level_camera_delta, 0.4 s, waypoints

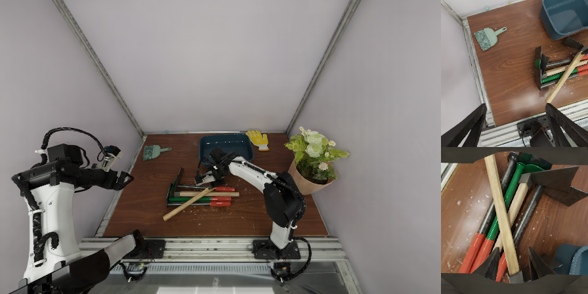R -71 696 329, -52 85 -7, -37 -15 92, 47. L -418 521 282, 15 85 50, 96 0 -29, 94. Camera 798, -1 77 64, 100 1 0

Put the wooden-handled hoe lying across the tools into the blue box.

R465502469486474486499 L500500501500500500500
